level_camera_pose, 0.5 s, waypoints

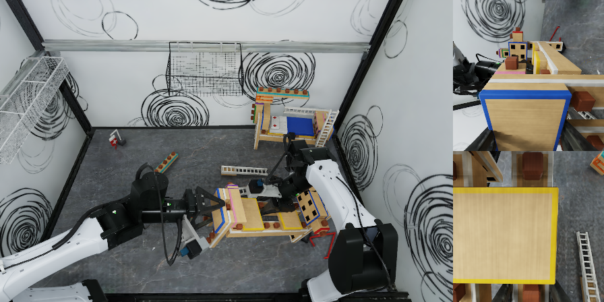R 112 704 370, -63 77 -10, -18 -1 98, 32. L -19 618 313, 92 34 19, -33 94 -6, 64. Camera 897, 1 77 64, 100 -1 0
R528676343437577490482499598032 L495654328592534519467594494064

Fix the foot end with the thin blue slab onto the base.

R528676343438578490482498598000 L496652329592535520465594495022
